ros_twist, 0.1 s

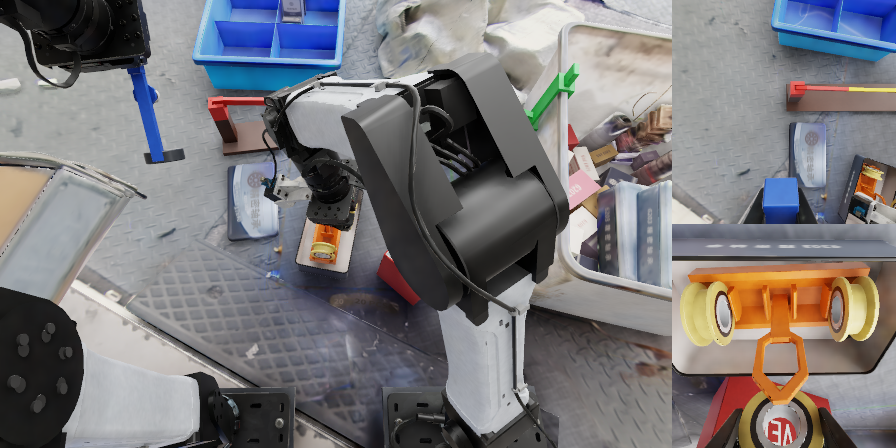R 310 -15 100, -5 -26 -96, 98 -20 0, 46. L 409 245 341, 49 6 -87, 13 -99 1, 16. Camera 56 4 659, 39 0 -92, -1 -100 0

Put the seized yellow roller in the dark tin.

right_twist: {linear: {x: 0.001, y: 0.003, z: -0.012}, angular: {x: 0.00, y: 0.02, z: 0.05}}
right_gripper: {position: 0.031}
left_twist: {linear: {x: 0.000, y: 0.000, z: 0.000}, angular: {x: 0.00, y: 0.00, z: 0.00}}
left_gripper: {position: 0.000}
